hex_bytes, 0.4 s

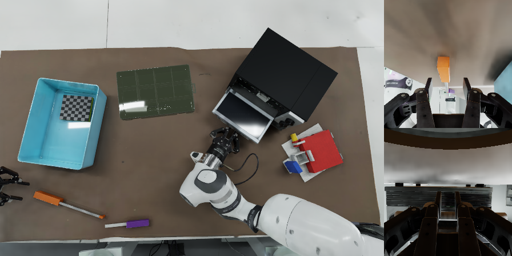R 180 851 120, 55 36 75, -81 1 59, 22. L -617 811 -120, 68 68 -27, 33 5 94, 51. Camera 877, 1 99 14, 100 -1 0

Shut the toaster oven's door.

67280078D80C78780AC028008008008008008006CD
